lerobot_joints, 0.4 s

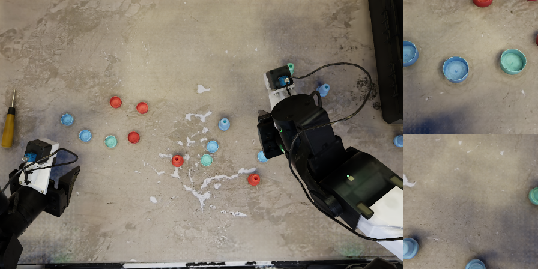R joints 34 78 53 -24 14 11, 324 -131 141, 64 13 -76, 29 -96 7, 40. L joints 11 47 16 -18 24 24, 240 282 67, 67 -29 -69, -39 -92 1, 50. Camera 155 11 752, 21 -1 -98, -2 -100 1
{"right_j1.pos": 34.2, "right_j2.pos": 78.4, "right_j3.pos": 52.8, "right_j4.pos": -24.4, "right_j5.pos": 14.2, "right_j6.pos": 11.1, "right_grip.pos": 43, "left_j1.pos": 11.5, "left_j2.pos": 46.7, "left_j3.pos": 16.1, "left_j4.pos": -18.3, "left_j5.pos": 23.9, "left_j6.pos": 24.5, "left_grip.pos": 53}

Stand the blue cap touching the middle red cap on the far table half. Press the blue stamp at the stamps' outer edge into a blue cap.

{"right_j1.pos": 37.9, "right_j2.pos": 86.2, "right_j3.pos": 64.5, "right_j4.pos": -38.3, "right_j5.pos": 8.4, "right_j6.pos": 13.7, "right_grip.pos": 43, "left_j1.pos": 11.3, "left_j2.pos": 52.0, "left_j3.pos": 17.1, "left_j4.pos": -13.6, "left_j5.pos": 25.5, "left_j6.pos": 25.9, "left_grip.pos": 53}
